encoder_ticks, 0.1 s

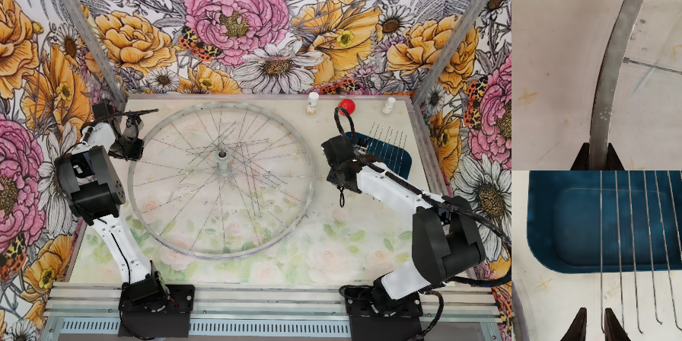R joints 23 91 59 -38 27 45, 341 -240 100, 45 -30 -84, -46 -88 7, 17. L joints 20 122 91 -43 10 28, 447 443 51, 33 -7 -94, -15 -99 2, 14. Camera -124 29 928, 51 1 -86, 2 -100 -1
2312,3089,2715,1616,2350,2563,17,2280,3431,3080,1561,2165,2365,14

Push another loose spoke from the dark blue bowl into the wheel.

2287,3063,2677,1681,2326,2528,17,2295,3365,2971,1634,2136,2284,9
